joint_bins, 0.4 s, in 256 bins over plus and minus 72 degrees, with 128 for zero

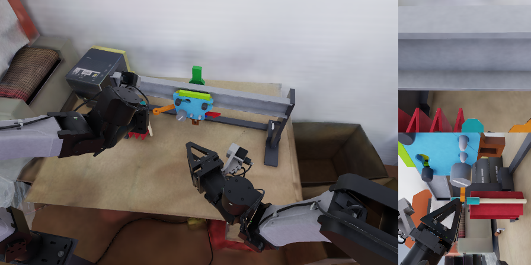R joints 66 115 46 70 23 88, 261 34 143, 74 68 0, 1 -1 -100, 50. L joints -42 86 53 -5 -34 -23, 368 199 157, 86 -2 -51, -3 -100 -2, 33. Camera -49 -39 673, 57 10 -81, 17 -99 0

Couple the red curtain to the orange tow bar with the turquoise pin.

128 128 128 128 128 128 140 128 129 129 127 127 127 88
